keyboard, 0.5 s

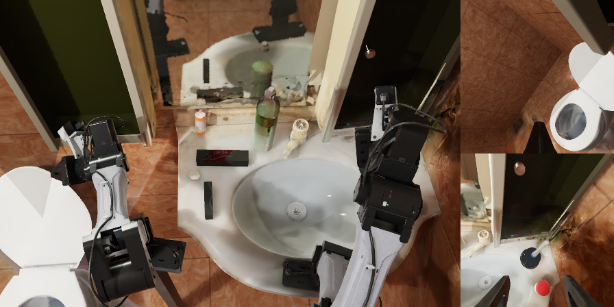R 300 656 429, 32 50 81, 93 -34 -16, 59. L -426 889 457, -91 40 6, 37 78 51, 0. Camera 1051, 0 87 50, 100 0 0

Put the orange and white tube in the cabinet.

R> d77 f69 s55 i1 e29 j10 x1
